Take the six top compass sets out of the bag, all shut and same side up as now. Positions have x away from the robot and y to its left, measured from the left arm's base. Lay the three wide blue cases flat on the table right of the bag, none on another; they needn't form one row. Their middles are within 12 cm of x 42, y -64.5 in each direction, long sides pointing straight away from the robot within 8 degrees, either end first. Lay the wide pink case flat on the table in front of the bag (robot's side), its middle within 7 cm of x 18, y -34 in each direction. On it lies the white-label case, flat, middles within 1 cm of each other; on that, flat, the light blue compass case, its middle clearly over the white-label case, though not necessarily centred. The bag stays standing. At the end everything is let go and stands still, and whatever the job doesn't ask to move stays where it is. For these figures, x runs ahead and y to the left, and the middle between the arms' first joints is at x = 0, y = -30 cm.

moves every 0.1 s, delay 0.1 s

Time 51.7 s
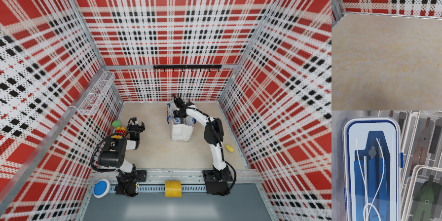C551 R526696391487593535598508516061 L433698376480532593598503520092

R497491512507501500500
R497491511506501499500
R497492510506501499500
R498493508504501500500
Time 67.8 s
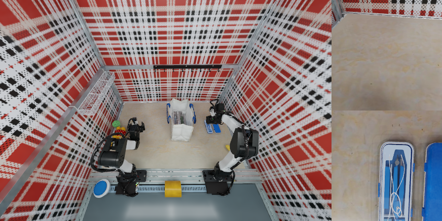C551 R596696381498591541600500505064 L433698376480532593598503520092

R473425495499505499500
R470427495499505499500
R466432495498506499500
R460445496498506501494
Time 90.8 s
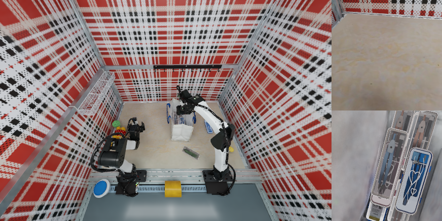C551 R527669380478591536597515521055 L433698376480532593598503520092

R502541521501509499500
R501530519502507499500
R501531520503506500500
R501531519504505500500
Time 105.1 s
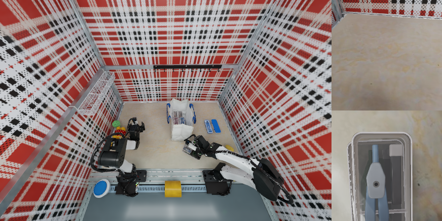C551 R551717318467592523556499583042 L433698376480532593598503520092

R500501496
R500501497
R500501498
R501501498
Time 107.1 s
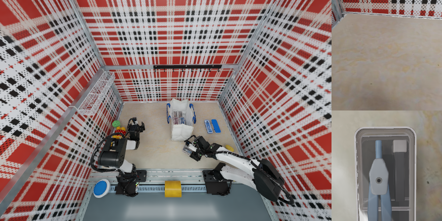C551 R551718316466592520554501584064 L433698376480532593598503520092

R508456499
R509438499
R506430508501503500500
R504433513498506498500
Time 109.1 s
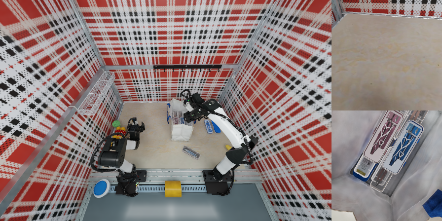C551 R538655359478590537589503545058 L433698376480532593598503520092

R493500549506525503500
R496500540506521503500
R495505541505520501500
R494509541503518500500
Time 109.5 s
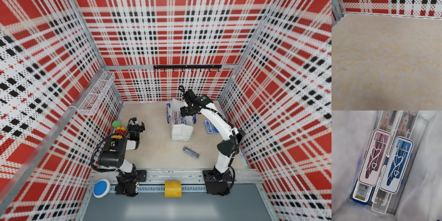C551 R534658371485590541596504527058 L433698376480532593598503520092

R493512543502518499500
R497526534499517498500
R502535525497517496500
R505538520496517496500
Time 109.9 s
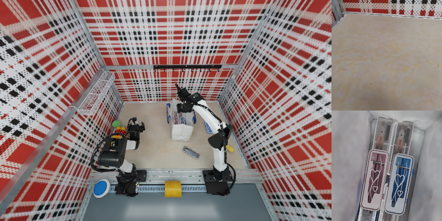C551 R530664382491590542599504512058 L433698376480532593598503520092

R504527517498514496500
R504530514500510497500
R505531510502507498500
R506536508503506498500
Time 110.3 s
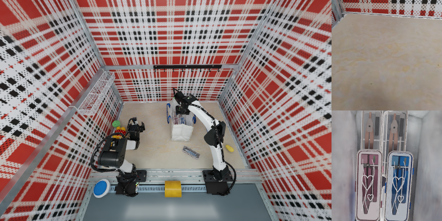C551 R531678385499593536600500501058 L433698376480532593598503520092

R504520509505504500500
R502510511509503502500
R502507511511502503500
R505512507509502502500
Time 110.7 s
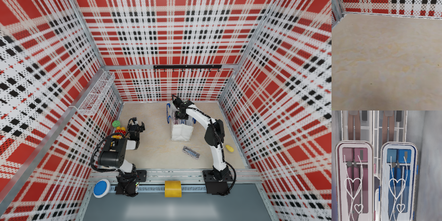C551 R532693383503595531600497499058 L433698376480532593598503520092

R504511508509502502500
R501500512509502502500
R503495514510502503500
R504492515510502503500
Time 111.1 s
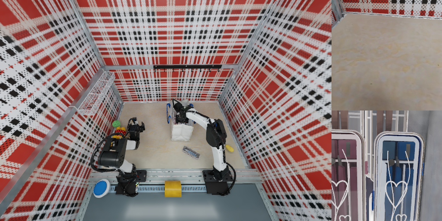C551 R533701382503595531600497499058 L433698376480532593598503520092

R507496513508502501500
R507495513507502501500
R506494513507501501500
R507496511506501500500
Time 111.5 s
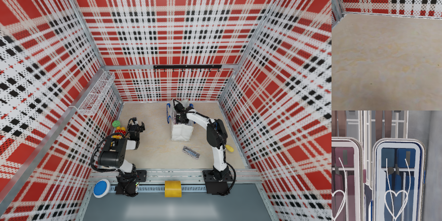C551 R534704383502594534600499497058 L433698376480532593598503520092

R507496510506501500500
R506495510506501500500
R506494510506500500500
R505491510505500500500
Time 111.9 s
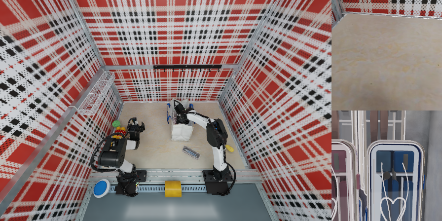C551 R535706384502594534600499497058 L433698376480532593598503520092

R505489510505500500500
R504488509505500500500
R503488508505500500500
R503488508505500500500
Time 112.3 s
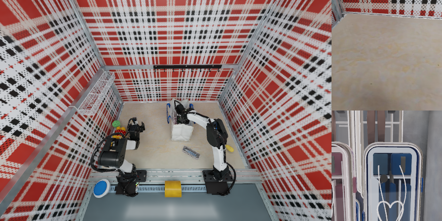C551 R536707384502594535600499496058 L433698376480532593598503520092

R503488507505500500500
R503489507504500500500
R503490505504500499500
R502493503
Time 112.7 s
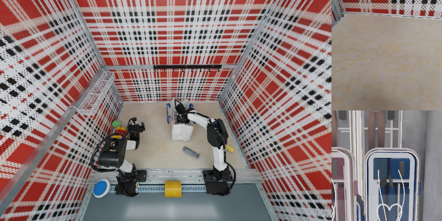C551 R536706385502593537600500497058 L433698376480532593598503520092

R501496502
hold
hold
hold
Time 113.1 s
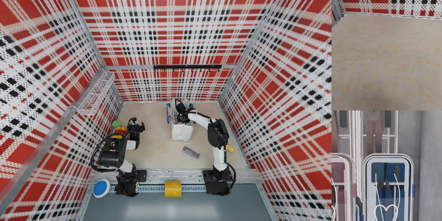C551 R536704386502592539600499496058 L433698376480532593598503520092

hold
R502506501499502500500
R505510502499505500500
R505510502499505500500
R504514502499504500500
R504518501499503500500
R503520501498503500500
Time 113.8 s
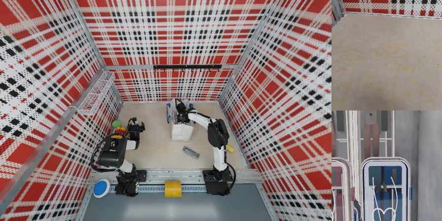C551 R537704387503592540600499495058 L433698376480532593598503520092

R502519502498503500500
R502518503498503500500
R503521502498502500500
R504524501497502499500
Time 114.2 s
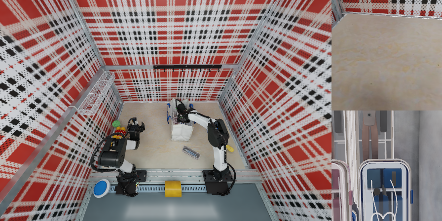C551 R537705388502591541600500494058 L433698376480532593598503520092

R505524500497502499500
R503521500497502499500
R502520499496502499500
R502519499496501499500
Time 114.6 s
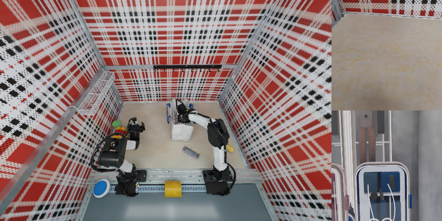C551 R538706388502591542600500493058 L433698376480532593598503520092

R502519499496501499500
R502519499496501499500
R502517498496501499500
R501511498
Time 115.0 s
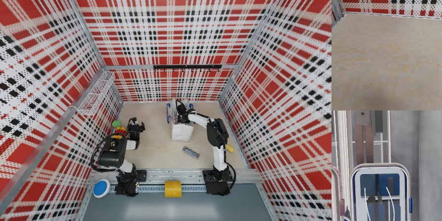C551 R538709388503592540600499493058 L433698376480532593598503520092

R500504498
hold
hold
hold
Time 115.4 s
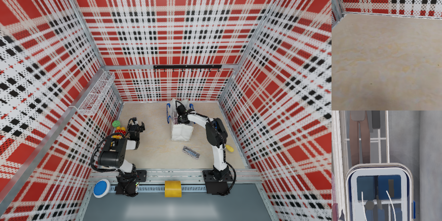C551 R539711388504592539600499492058 L433698376480532593598503520092

hold
hold
hold
hold
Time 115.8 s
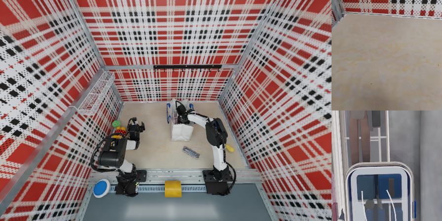C551 R538711388504592538600499492058 L433698376480532593598503520092

R500500500500500500483
R500499500500500500483
R500500500500500500489
R500500500500500500490
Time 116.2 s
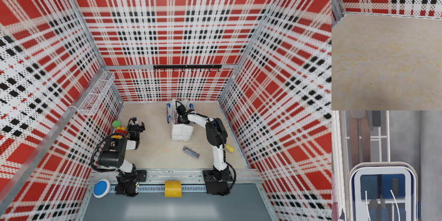C551 R538711388504592538600499492052 L433698376480532593598503520092

R500500500500500500490
R499492500
R498484500
R497477500
R496470501
R495474503
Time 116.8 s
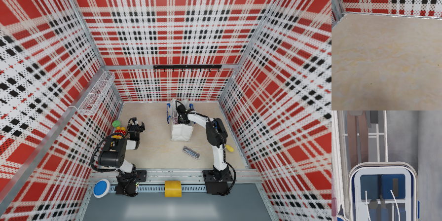C551 R539710387504593537600498492052 L433698376480532593598503520092

R496480502
R497486501
R496486502
R495486503503500501490
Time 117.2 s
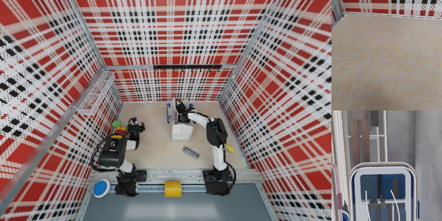C551 R539708387505593536600498492052 L433698376480532593598503520092

R495485504504500501490
R496487504504500501490
R498489503
R498491502
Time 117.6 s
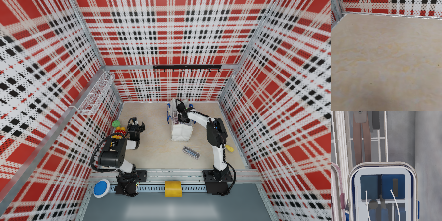C551 R538706388505593536600498491052 L433698376480532593598503520092

R499491502
R499492502
R500493501
R500496501
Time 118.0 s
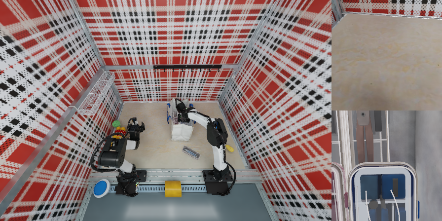C551 R538705388504593538600499492052 L433698376480532593598503520092

hold
hold
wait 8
R495479501
R491457502501500501490
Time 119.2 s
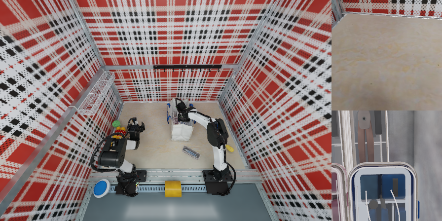C551 R538703388504592539600499492052 L433698376480532593598503520092

R487437502
R489434499500500500490
R499441492498500499490
R507453489497501498490
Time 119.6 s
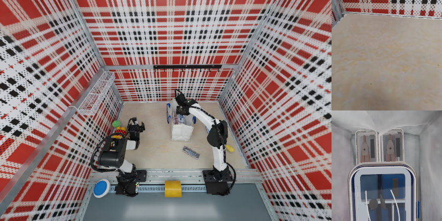C551 R532677392497587549599507493052 L433698376480532593598503520092

R515463488498501498490
R518463491502500500490
R524461493507500503490
R529448495512499506490
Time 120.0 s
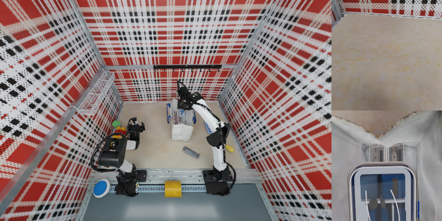C551 R533660391495584554599511493052 L433698376480532593598503520092

R542440497514499506490
R548439501514497505490
R547463502507496500490
R543486502500495496490
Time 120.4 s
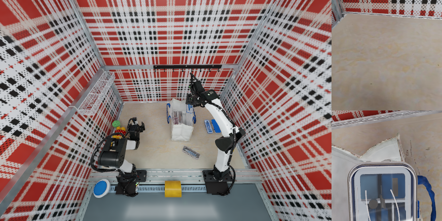C551 R547641389492575565598517492052 L433698376480532593598503520092

R539499502495494493490
R525503499494494495490
R525510499494494494490
R527522499492494493490
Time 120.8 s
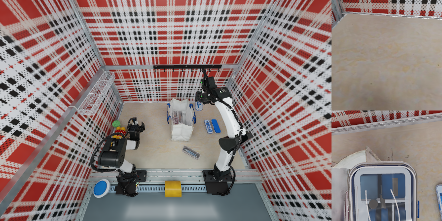C551 R561636389495575566599513492052 L433698376480532593598503520092

R535530499490494492490
R527520499493495495490
R522519498496495497490
R516525497496494498490
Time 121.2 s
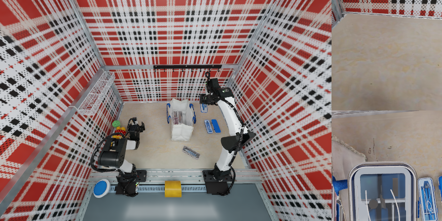C551 R571644389501581559600505492052 L433698376480532593598503520092

R517535497495494499490
R512524503498495500490
R509526507500496501490
R504528507501496501490
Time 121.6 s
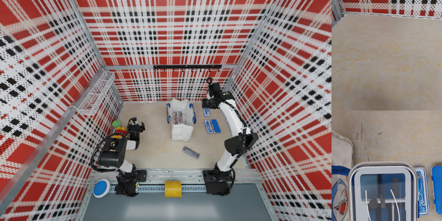C551 R577654387502585553600502494052 L433698376480532593598503520092

R505537505499496501490
R504526506500497501490
R504527508501497501490
R503530508501497502490
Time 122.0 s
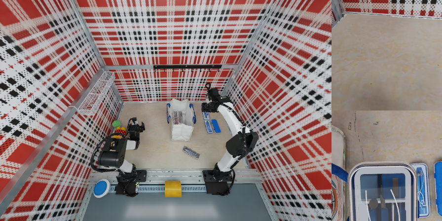C551 R579665386502587549600501495052 L433698376480532593598503520092

R503540505499497501490
R502529505
R502529506501497501490
R502531508501497502490
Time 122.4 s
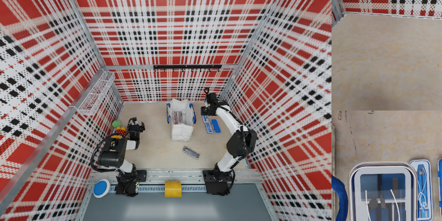C551 R580676386502589546600500495052 L433698376480532593598503520092

R504542505499498502490
R503532505
R502533506499498501490
R502539507498497501490
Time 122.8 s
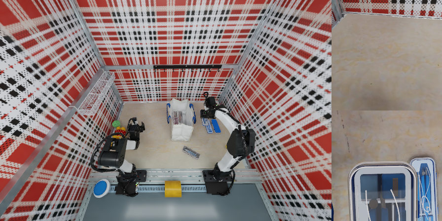C551 R582685386503589545600499495052 L433698376480532593598503520092

R503551505496497501490
R503545503495497501490
R503547503495497501490
R503546504496497501490
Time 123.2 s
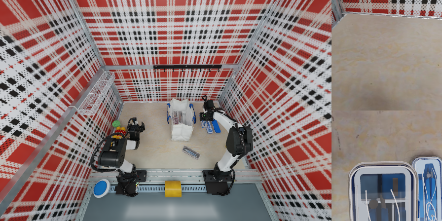C551 R583695386503590543600498496052 L433698376480532593598503520092

R503551503496498501490
R503546502495498501490
R502542501496498502490
R501536502498498502490
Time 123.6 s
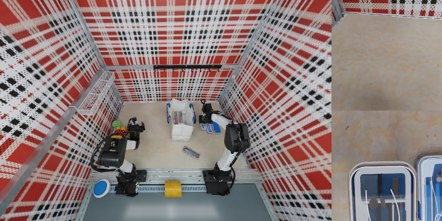C551 R583706386504591540600498496052 L433698376480532593598503520092

R501535501498498502490
R501535500497498502490
R501532499497498502490
R501528498497498502490
